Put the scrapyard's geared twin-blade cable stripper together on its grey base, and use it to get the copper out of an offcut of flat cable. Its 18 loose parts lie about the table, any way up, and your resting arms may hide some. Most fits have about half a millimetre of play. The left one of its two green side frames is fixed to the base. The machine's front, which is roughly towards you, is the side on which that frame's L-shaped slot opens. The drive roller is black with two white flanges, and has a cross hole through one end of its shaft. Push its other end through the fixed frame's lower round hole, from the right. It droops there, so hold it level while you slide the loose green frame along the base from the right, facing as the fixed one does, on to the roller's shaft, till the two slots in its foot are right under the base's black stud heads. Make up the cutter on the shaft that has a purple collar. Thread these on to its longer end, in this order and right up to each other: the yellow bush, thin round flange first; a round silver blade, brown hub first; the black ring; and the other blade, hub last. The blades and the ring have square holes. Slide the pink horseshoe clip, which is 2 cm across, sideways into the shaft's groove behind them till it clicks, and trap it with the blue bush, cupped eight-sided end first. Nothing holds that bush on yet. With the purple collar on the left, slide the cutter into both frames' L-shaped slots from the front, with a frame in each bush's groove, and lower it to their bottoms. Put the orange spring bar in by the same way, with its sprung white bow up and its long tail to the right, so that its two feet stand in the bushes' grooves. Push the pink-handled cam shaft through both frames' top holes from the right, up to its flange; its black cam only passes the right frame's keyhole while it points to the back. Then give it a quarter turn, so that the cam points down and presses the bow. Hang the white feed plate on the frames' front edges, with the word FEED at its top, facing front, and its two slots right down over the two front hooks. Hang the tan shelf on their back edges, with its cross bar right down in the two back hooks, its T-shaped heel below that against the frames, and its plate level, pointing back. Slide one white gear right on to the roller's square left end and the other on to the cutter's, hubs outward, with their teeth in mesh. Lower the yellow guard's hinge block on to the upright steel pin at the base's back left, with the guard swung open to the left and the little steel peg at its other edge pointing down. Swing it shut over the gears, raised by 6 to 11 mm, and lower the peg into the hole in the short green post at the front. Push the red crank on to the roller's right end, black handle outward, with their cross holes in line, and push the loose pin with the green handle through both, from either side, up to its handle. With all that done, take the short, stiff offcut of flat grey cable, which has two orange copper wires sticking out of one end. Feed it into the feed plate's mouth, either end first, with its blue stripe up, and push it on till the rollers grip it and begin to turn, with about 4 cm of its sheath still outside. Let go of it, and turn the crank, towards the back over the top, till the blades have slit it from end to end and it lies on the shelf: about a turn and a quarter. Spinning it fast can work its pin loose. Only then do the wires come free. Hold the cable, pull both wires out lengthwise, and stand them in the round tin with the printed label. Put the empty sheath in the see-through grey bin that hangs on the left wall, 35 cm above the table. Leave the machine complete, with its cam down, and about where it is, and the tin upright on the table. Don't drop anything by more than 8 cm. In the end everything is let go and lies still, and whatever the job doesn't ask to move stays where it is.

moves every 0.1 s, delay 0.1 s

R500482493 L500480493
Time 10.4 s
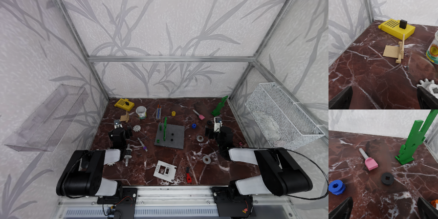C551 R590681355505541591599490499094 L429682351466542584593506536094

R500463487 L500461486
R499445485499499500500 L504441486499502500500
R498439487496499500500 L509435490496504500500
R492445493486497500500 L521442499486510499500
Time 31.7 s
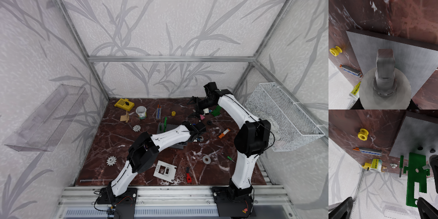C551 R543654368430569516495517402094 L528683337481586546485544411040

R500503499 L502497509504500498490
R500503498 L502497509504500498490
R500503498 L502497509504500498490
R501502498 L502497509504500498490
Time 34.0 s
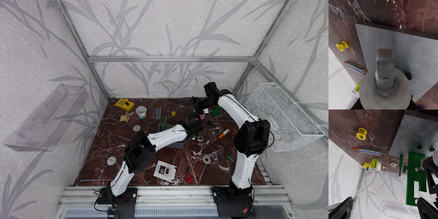C551 R543655368429569515495515401094 L524682340482584551486550414040

L488500502
L487499504
L486500503
L487501502
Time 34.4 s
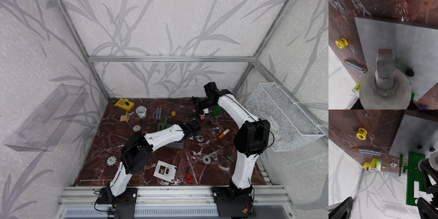C551 R543655368429569515495515401094 L520682341481584552487550414040

L489501502
L490501501
L489501501
L490501501
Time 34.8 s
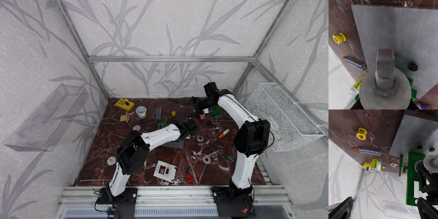C551 R543655368429569515495515401094 L516682342481583552487550415040

L493501501
L493501500
L494501500
L494501500
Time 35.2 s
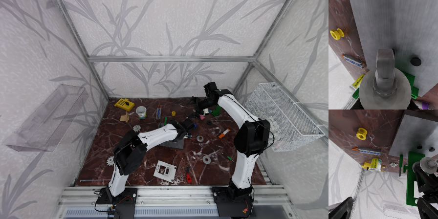C551 R543655368429569515495515401094 L513682342481583552487551415040

L496501500
hold
hold
hold
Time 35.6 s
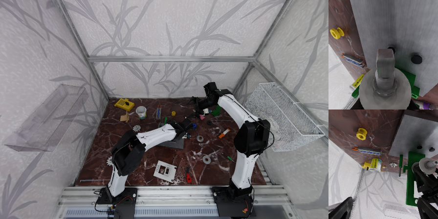C551 R543655368429569515495515401094 L513682342482583552486551415040

hold
L498501500
hold
hold
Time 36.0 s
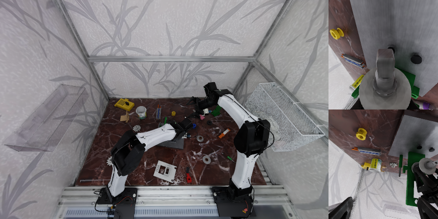C551 R543655368429569514495515401094 L513682342483584552487550415040

hold
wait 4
L499501500500500501514
L500500500500500500514
L501500500500500500511
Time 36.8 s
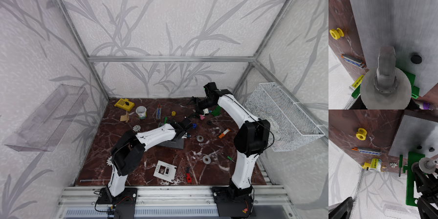C551 R543655368429569514495515401094 L512681343483584552487550414052

L502501499
L502501499
L502501499
L502501499
L502501499
L502501499
L502501499
L502501499
L502501499
L502501499
L502501499
L502501499
R514511513507500488460 L505488492
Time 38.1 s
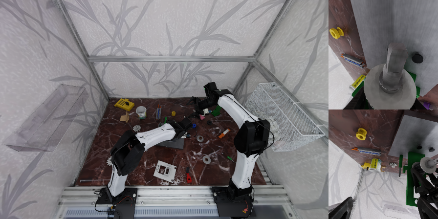C551 R543655368429569514495515401094 L512681343483584552487550414052

R527522526514500476460 L508475485501500499500
R541528536520499465460 L522456498505501488486
R550526541523497459477 L535441512510501477486
R557519543523496455487 L543431525514501468492
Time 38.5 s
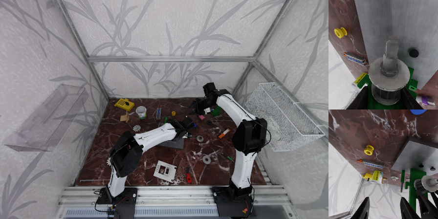C551 R551664374448583522501526404034 L516673342487583554488553416039

R562513544522495453500 L546429531515502465500
R567507541519495451500 L539429537517504463500
R571503537517496450500 L533428541519506462500
R574497532513496449500 L516433548523510461500
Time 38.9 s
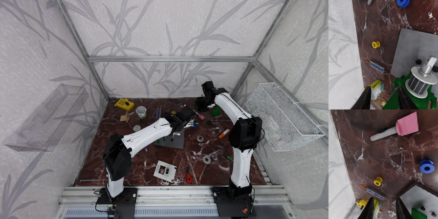C551 R568669386489592537524538411033 L524650354516571569510568428039

R576491529510496448500 L504438553527512460500
R578489526506496447500 L487442548533515464500
R580491520502497447500 L480436542540516467500
R581493511496498447500 L474427523547518473500
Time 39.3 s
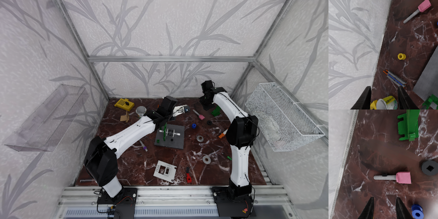C551 R587670392529587541544525414033 L511642368536545582529578444039

R581493507493499447500 L470415508552518477500
R559489506495499461500 L474436489549522487500
R538485506499500474500 L479462476543526496500
R520484505501500485500 L496501467529528504500
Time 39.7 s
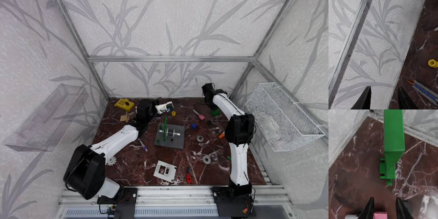C551 R602672392554576536551504414033 L498633369548513587533589468039

R512486505503500490500 L510527465516529509500
R509488505503501493500 L518539460508530510500
R508489505503501494500 L517545457504529510500
R508490504503501495500 L511551453501528509500
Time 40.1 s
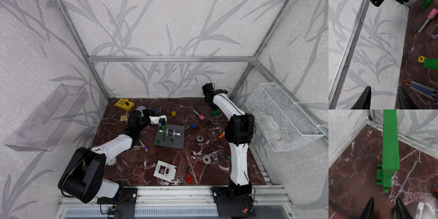C551 R603671393557574536552502415033 L497649358565516574516593466039

R507490504503501495500 L509553449499528508500
R507490504503501495500 L507550444499528505500
R507490504503501496500 L506547440498529504500
R507490504503502496500 L505545459509518503500
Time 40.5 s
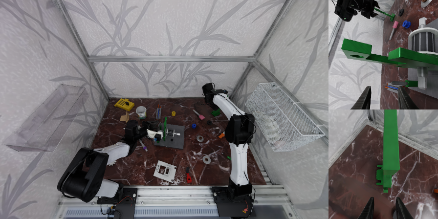C551 R603671393557574536553501415033 L495670341578528556499590456039

R507490504503502496500 L503542480520508503500
R507490504503502496500 L504526493520504501500
R507490504503502496500 L505500500519503499500
R507490504503502496500 L506474505519503496500
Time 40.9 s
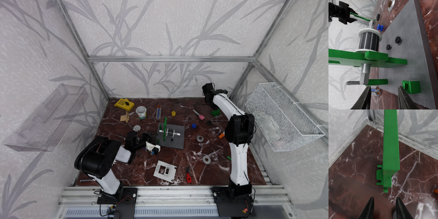C551 R603670393557574536552501415033 L494684337579528555494592461039

R506491503503501496500 L507478503513503496500
R505495501502501497500 L506488499508503498500
R503497501 L506493498505503498500
R503498501 L505495497504503499500
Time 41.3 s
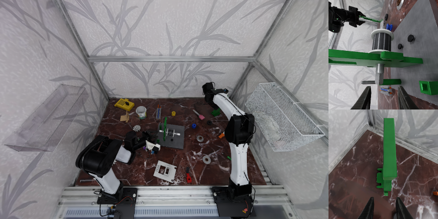C551 R604669393559571537551502414033 L494680338579522558496595470039

R502499501 L505496497503503499500
R502499501 L505497496503503499500
R502499501 L506497496502503499500
R502499501 L506497496502503499500
R502499501 L506497496502504498500
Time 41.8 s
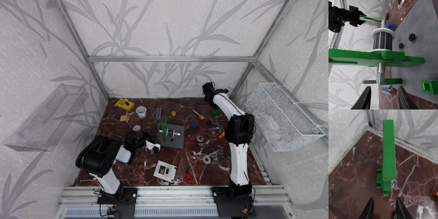C551 R604668394560571537551502414033 L494680339578522558495595470039

L506497496502504498500
L506497496502504498500
L506497495502504498500
L506497495502504498500
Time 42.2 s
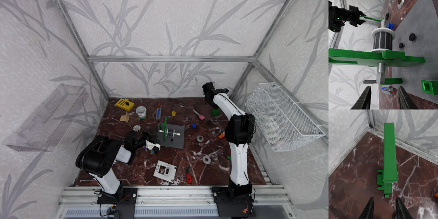C551 R605668394560571538551502414033 L494680339578522558496595471039

L506497495502504499500
L506497495502504499500
L506498495502504499500
L506498495502504498500
R499498499 L506497495502504498500
L506497495502504498500
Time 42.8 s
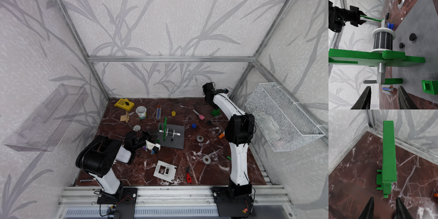C551 R605669394560571537551501414033 L494679339578521558496596471039

R499498500 L506498495501504499500
R499497500 L506498495501504499500
R499497500 L507498495501504499500
R499497500 L507498495502504499500
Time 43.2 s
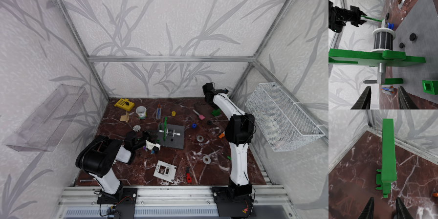C551 R605669394560571537551501414033 L494680339578521558496596471039

R499497500 L506498495502504498500
R499497500 L506498495502504498500
R499496500 L506498495502504498500
R499496500 L506499495501504499500
R500497500 L506499495501504499500
